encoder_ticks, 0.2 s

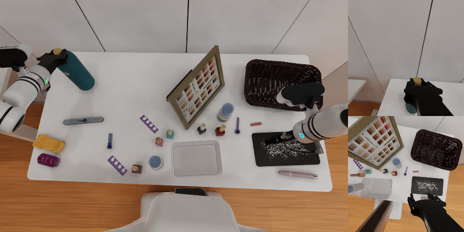R joints 32 85 -81 -108 62 126 26, 278 -298 201, 4 1 -100, 18 -98 0, 62. L joints -22 -64 -68 -85 143 -29 -44, 556 429 254, 86 6 -51, 7 -100 0, 30. Camera 145 4 850, 31 4 -95, 3 -100 -3
2409,3010,1123,814,2749,3485,2344,62,1802,1317,1275,1084,3679,1719,1552,30

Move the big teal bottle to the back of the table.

2409,3010,1123,814,2749,3485,2344,62,1710,1237,1262,1221,3747,1684,1529,0
